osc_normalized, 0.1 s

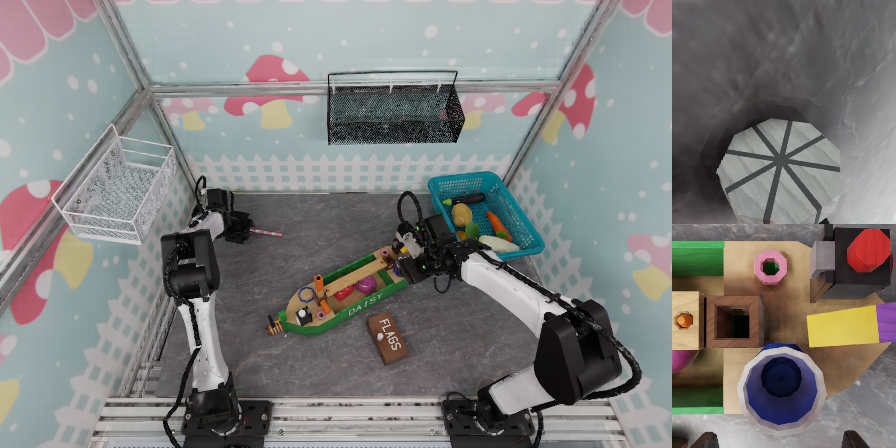R 339 -155 131, 42 21 -88, 49 -87 2, 56. L 556 341 20, 51 -28 -81, 81 -17 57, 20. Camera -118 47 886, 63 0 -78, 0 -100 0

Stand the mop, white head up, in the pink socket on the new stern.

[0.001, -0.001, 0.002, 0.000, 0.000, 0.000, -0.22, 0.000, 0.000, 0.000, 0.000, 0.000, 0.000, 0.59]
